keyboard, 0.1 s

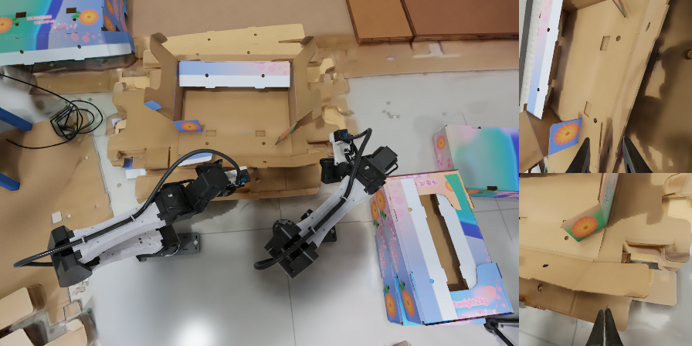R 216 806 350, -34 71 62, 94 23 25, 0. L -92 823 339, 26 58 77, 27 72 -64, 28. Camera 1017, 3 93 36, 100 -3 0

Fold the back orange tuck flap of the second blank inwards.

L> d6 f5 w5 i1 e3 j2
